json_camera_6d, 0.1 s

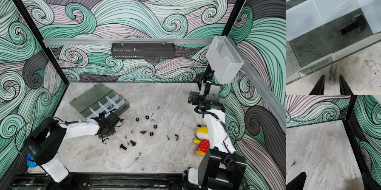R 325 12 799, 16 -17 97, 98 15 -14, 92. L -231 236 908, -16 29 94, 92 -30 25, 25. Camera 866, -1 -64 -76
{"right": {"position": [0.325, 0.012, 0.799], "rotation": [0.127, -0.973, -0.190, 0.978, 0.155, -0.137], "gripper": 0.092}, "left": {"position": [-0.231, 0.236, 0.908], "rotation": [-0.353, -0.909, 0.221, 0.922, -0.298, 0.247], "gripper": 0.025}}

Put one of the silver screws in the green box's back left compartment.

{"right": {"position": [0.325, 0.012, 0.799], "rotation": [0.127, -0.973, -0.190, 0.978, 0.155, -0.137], "gripper": 0.092}, "left": {"position": [-0.231, 0.239, 0.916], "rotation": [-0.350, -0.909, 0.226, 0.924, -0.296, 0.241], "gripper": 0.024}}
